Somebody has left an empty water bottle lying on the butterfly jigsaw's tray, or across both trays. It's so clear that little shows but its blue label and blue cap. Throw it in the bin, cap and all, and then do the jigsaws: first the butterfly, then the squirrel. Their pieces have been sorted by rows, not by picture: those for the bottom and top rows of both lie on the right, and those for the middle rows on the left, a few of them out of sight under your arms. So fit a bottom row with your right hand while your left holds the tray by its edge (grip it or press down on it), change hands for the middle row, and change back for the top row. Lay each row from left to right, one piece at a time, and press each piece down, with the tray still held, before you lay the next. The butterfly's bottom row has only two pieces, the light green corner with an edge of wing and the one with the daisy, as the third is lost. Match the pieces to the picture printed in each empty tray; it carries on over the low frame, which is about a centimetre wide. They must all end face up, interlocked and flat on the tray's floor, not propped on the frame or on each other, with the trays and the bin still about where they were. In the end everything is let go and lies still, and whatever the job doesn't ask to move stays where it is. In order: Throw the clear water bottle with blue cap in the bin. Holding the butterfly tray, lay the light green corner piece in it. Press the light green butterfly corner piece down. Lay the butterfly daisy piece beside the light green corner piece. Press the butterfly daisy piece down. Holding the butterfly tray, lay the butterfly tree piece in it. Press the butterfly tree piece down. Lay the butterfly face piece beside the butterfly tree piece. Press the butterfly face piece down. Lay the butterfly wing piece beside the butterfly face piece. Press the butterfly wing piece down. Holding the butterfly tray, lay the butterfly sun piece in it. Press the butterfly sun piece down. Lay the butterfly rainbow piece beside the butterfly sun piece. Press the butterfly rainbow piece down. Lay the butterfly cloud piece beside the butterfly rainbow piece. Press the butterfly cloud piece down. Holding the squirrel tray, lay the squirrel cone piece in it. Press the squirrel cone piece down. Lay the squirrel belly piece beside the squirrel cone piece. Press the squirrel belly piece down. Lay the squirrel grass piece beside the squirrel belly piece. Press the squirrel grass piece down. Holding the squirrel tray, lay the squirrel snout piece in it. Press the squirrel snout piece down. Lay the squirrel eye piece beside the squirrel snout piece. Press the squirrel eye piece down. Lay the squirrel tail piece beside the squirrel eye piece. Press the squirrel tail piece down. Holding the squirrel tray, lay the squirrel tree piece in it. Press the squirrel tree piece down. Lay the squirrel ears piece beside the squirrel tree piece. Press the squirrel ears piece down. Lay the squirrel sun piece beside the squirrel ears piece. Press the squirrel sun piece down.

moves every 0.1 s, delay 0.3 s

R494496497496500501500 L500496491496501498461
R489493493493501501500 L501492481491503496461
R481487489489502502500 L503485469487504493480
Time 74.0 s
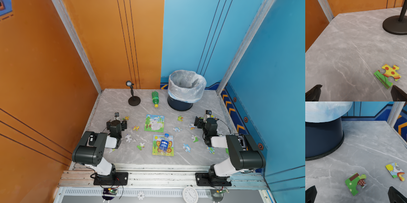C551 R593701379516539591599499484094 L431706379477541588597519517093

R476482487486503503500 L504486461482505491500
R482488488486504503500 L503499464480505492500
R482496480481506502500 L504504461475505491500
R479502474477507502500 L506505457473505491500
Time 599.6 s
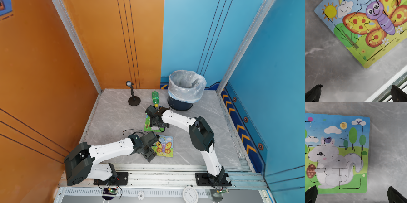C551 R513709370509593534599495488092 L492709322521596520567501425092

R493469499510501505500 L519482514507498490500
R494469500510501505500 L516487511505499493500
R494468503509501505500 L513490508504500495500
R494467504509501505500 L510493506503500496500
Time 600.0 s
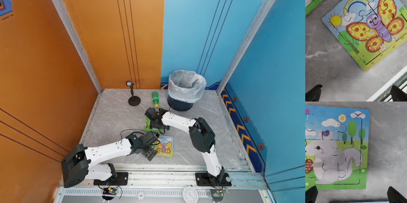C551 R513709367510593535599494488092 L494705324527593525569500428092

R494466505509501505500 L505497502
R494466505509501505500 L502499500
R494466505509500505500
R494469505508500505500
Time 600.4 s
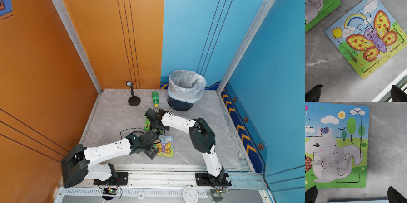C551 R513710366510593535599494487092 L498702326531591529569499428092

R495477504506500504500
R497488504504500503500
R497497503
R497500502
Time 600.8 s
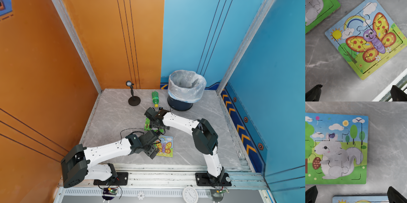C551 R512702367507591541599498487092 L498702326532590529569499428092

hold
hold
hold
hold
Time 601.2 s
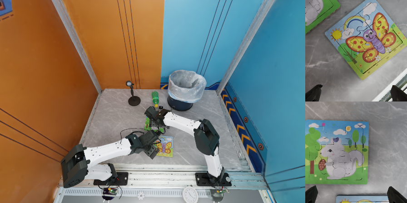C551 R511701368506590543599500487092 L498702326532590529569499428092

hold
hold
hold
hold
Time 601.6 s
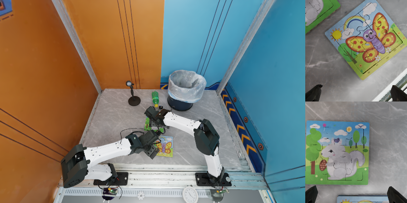C551 R511701368506590543599500487092 L498702326532590529569499428092

hold
hold
hold
hold
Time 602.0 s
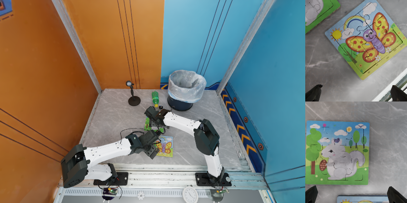C551 R511701368506590543599500487092 L498702326532590529569499428092

hold
hold
hold
hold
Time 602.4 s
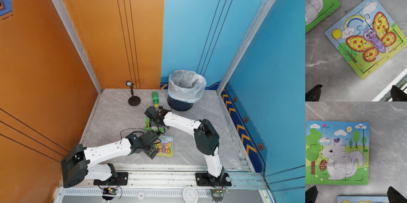C551 R511701368506590543599500487092 L498702326531591529569499428092

done
